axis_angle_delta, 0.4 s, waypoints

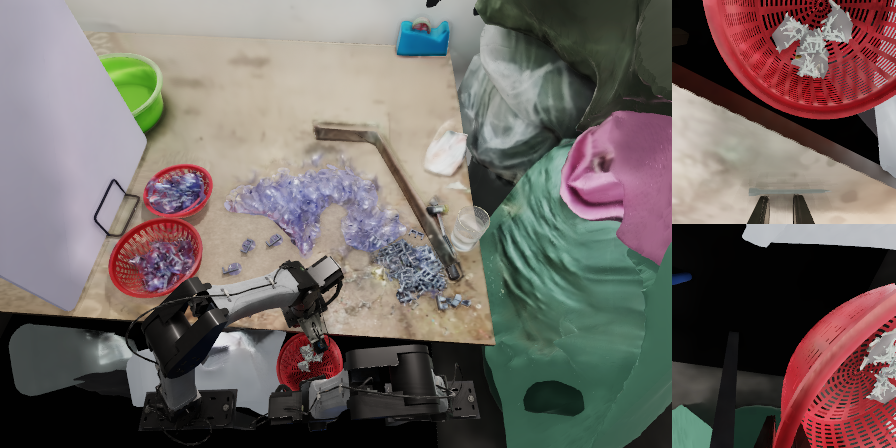R 25 -13 -75, 21 3 -98, 95 24 21, 10. L 207 14 13, 3 1 -100, -40 92 0, 15. Camera -81 -49 957, 51 -2 -86, -3 -100 1

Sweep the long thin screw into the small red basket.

right position: 0.1 0.0 0.0; rotation: -0.91 -0.40 -0.11 0.4; gripper: 0.2
left position: -3.0 -0.4 -0.5; rotation: 0.10 0.79 0.60 2.7; gripper: 1.4
